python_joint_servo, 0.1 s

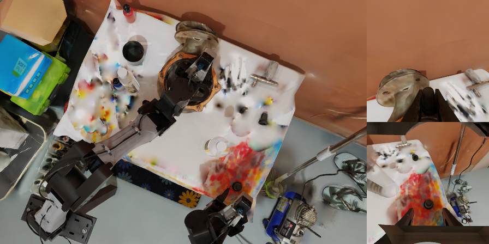R joints 41 63 22 -16 45 46, 250 -198 86, 76 -27 -59, -33 -94 1, 54. L joints -26 132 86 32 -13 2, 589 8 132, 95 -23 -24, -25 -96 -9, 23. Camera 314 -15 972, 9 3 -100, 35 -94 1
right.servo_j([0.718, 1.093, 0.376, -0.271, 0.778, 0.801])
right.gripper.move(0.054)
left.servo_j([-0.461, 2.303, 1.495, 0.561, -0.220, 0.035])
left.gripper.move(0.023)

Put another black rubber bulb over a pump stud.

left.servo_j([-0.464, 2.319, 1.496, 0.555, -0.215, 0.035])
left.gripper.move(0.019)
